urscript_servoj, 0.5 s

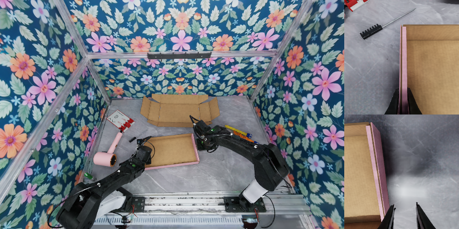R joints 35 95 68 -50 6 32, 287 -121 75, 21 2 -98, 8 -100 0, 31. L joints -30 63 19 -8 -25 -28, 258 241 41, 68 10 -73, 12 -99 -2, 10. Camera -107 50 910, 61 1 -79, 0 -100 -2
servoj([0.6178, 1.6613, 1.1807, -0.8721, 0.1107, 0.5549]) # right
rq_move(173) # right
servoj([-0.5205, 1.1058, 0.3377, -0.1387, -0.4352, -0.4883]) # left
rq_move(227) # left

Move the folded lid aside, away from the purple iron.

servoj([0.4805, 1.5808, 1.2308, -0.9966, 0.0782, 0.4109]) # right
rq_move(171) # right
servoj([-0.1942, 0.9489, 0.4811, -0.3348, -0.1888, -0.2046]) # left
rq_move(255) # left
